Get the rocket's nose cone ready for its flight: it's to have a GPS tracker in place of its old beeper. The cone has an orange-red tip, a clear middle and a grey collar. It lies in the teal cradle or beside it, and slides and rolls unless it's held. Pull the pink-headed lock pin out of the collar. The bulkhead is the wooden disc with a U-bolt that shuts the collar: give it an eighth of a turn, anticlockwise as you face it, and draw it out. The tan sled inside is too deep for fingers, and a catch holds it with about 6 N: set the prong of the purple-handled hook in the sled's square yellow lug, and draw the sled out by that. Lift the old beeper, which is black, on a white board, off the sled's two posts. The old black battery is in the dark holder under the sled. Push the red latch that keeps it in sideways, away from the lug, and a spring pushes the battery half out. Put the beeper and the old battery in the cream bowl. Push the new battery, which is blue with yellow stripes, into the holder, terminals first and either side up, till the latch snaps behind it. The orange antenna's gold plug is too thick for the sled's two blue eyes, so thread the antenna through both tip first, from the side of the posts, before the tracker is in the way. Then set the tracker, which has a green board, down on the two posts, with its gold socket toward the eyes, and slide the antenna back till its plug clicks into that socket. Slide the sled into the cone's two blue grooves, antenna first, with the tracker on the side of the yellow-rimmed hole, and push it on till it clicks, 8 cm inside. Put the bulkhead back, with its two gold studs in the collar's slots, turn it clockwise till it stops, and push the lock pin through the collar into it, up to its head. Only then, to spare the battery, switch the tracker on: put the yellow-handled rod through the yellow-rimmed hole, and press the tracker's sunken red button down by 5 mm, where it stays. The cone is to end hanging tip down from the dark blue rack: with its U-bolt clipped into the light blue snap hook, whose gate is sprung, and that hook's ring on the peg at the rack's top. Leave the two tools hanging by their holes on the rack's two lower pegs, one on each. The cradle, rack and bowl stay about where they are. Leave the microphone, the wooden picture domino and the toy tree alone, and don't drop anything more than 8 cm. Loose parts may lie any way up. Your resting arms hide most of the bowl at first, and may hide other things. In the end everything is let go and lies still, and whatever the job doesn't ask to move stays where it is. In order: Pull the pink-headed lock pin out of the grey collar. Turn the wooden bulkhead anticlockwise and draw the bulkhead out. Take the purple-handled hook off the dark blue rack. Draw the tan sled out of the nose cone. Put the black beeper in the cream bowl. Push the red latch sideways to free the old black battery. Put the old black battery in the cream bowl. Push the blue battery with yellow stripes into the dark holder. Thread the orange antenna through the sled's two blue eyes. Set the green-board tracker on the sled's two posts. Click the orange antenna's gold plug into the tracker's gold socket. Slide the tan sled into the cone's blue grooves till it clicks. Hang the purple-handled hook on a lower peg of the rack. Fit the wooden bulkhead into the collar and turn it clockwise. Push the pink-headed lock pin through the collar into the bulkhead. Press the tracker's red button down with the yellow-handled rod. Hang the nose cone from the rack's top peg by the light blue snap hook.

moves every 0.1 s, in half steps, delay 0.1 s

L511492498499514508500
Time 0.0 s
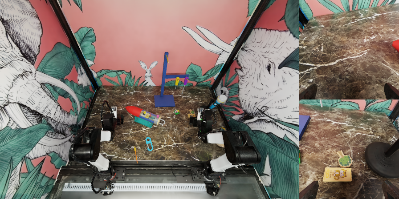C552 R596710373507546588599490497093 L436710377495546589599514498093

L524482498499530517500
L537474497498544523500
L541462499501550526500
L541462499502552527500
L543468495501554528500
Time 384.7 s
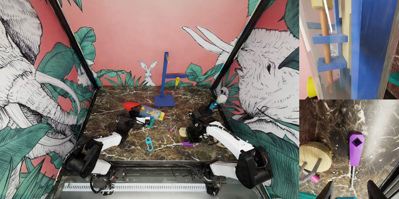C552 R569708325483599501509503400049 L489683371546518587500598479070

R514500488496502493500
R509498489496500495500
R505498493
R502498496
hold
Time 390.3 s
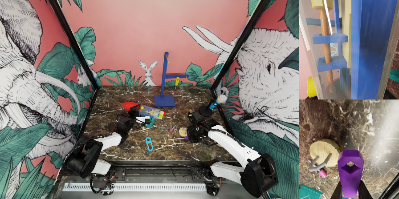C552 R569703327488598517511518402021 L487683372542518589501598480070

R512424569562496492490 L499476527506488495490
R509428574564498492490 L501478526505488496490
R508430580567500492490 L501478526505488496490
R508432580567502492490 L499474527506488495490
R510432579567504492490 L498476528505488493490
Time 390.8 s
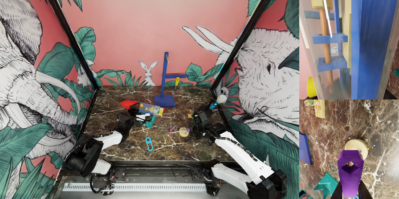C552 R571692336490588546515547413021 L486680375536515592502598483070

R510426579567506492490 L499480527505488493490
R508420577569508494490 L499478527505488493490
R508416577570510495490 L499476527506488495490
R508412577568512497490 L499472527508488493490
R510410576570514498490 L499472527508486493490
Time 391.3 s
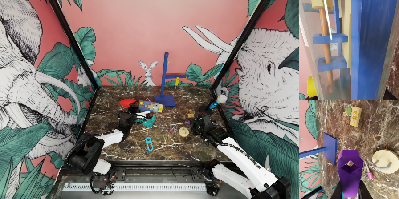C552 R572685347494570572516571432021 L485678378530514594504599484070

R508408577570516498490 L499474527508486493490
R510410576569518501490 L499472527508486493490
R509402574571520502490 L497470527509486492490
R509400572569520504490 L497470527509486492490
R509410553556518504490 L500474521506490492490
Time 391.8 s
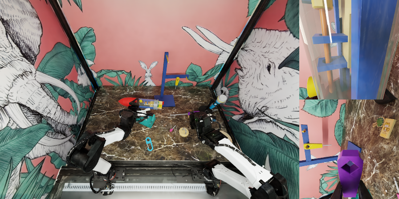C552 R574677358501545589514588455021 L484676381523512596505599486070

R497414542551516507490 L503474519506492492490
R489422533546514508490 L504476517506494492490
R485436526538512507490 L506478516508496493490
R486448517531510508490 L506484513506498495490
R487454509525508508490 L506488510
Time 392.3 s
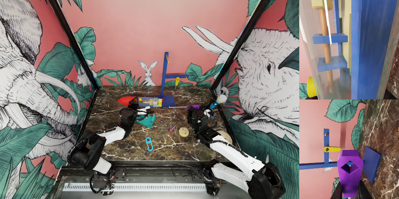C552 R571671366506528596512595471021 L483675383520511597507599488070

R487460506521506509490 L505488509505500496490
R485464505518506508490 L505488509
R488464505515506508490 L507490508
R485462505516506510490 L504490507503500497490
R487458506516506510490 L504492507
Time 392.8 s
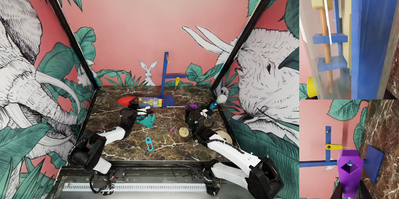C552 R567671366506526596512596473021 L483675383520511597507599487070

R490454506518506511490 L504492507
R495450507519508513490 L504492507
R500448506519508513490 L504492507
R501450507519506513490 L504492507
R500450506518506511490 L504492507
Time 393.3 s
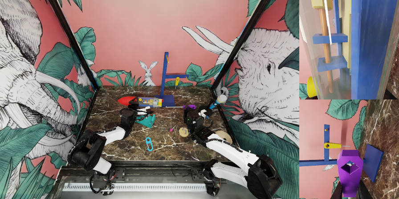C552 R566672366506527596512595473021 L483675383520511597507599487070

R500450506518506511490 L504492507
R500456506516504510490 L502488506
R500468503514502507490 L503488503
R501482502508502503490 L501490502
R502492499 L500494500
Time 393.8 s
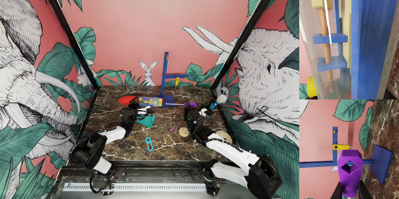C552 R566666367508520598508598479021 L484675384520510597507599488070

hold
hold
R499504498
R499504498
R499506498
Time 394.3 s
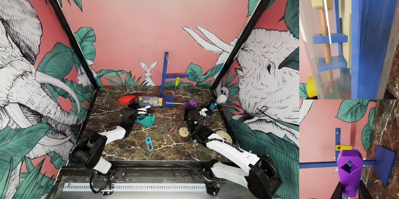C552 R566665367508518598507598481021 L484674384520509598508599489070

R499506498
R502506499
R502506499
R502506499
R500506500
R500506500
R500506500
R500506500
R500506500
R500506500
R500506500
R493512501494498500490
R489516502492498499490
R484518503492498499490
R483512504493498501490
R482502507
R481492509501500507490
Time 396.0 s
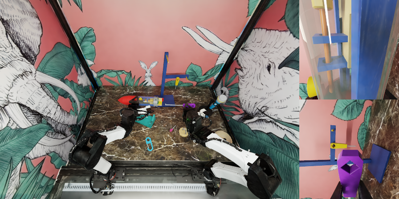C552 R564669367507523597510597477021 L484674384520509598508599489070

R479484510502500509490
R479482510505500509490
R487478509505500509490
R492480509505502509490
R494478508507502508490
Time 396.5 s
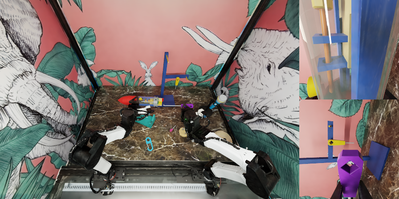C552 R562670367505524597510596476021 L484674384520510597508599489070

R494478508507502508490
R495478510507502508490
R494478508505502506490
R495480507505502506490
R498484504504502505490
R501492502
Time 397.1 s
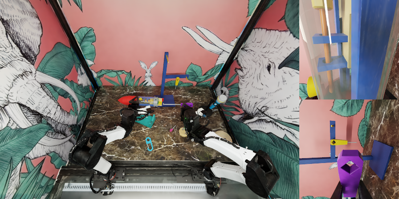C552 R561668368505522597507597477021 L484674384520510597508599489070

hold
hold
hold
R494500502501500502490
R489498502
R484496503503502503490
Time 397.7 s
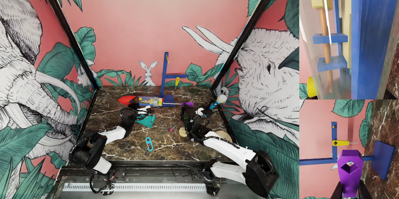C552 R560667369506522597506597478021 L484674384520510597508599489070

R483492504
R485492505504504505490
R485494505
R484496503
R481498503
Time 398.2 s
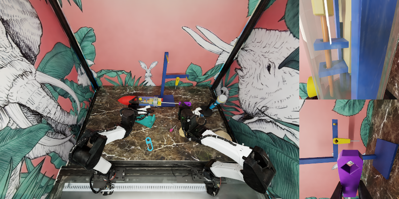C552 R557666369507521598505598479021 L483674384519510598508599488070

R481498503
R483500502
R484500500
R484502500
R481502503
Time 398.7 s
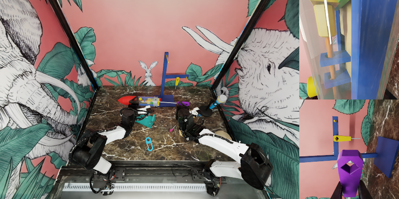C552 R554666370507520598504598480021 L483674384519510598508599488070

R480504501
R483502502
R484502500
R483502502
R481504503
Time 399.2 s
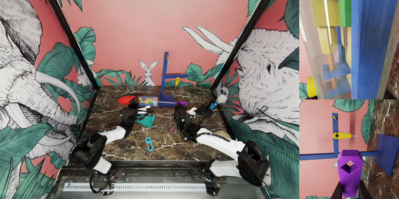C552 R551666370507520598504598480021 L483674384519510598508599488070

R480504501
R483504502
R483504502
R483504502
R481506503
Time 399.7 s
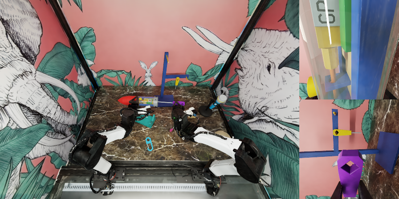C552 R548667371507520598504598480021 L483674384520510598508599488070

R480506501
R483506502
R484506500
R483506502
R480506501
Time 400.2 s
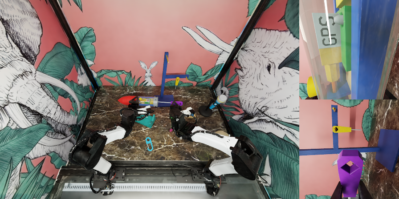C552 R544667371507519598503598480021 L483674384520510598508599488070

R480508501
R484508500
R484508500496498498490
R483508502
R480508501
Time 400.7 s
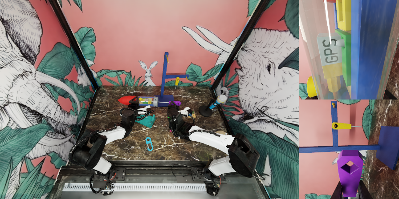C552 R541667372507519598503598481021 L484674384520510598508599489070

R482514500495498497490
R489518499495500494490
R490520498493500492490
R489520499493502492490
R486518499493500492490
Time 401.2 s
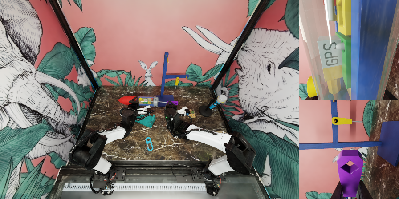C552 R537667372506519598502598481021 L484674384520510597508599489070

R489518499493500492490
R490520498493500492490
R489520499493502492490
R486522499493500492490
R483522499493500492490
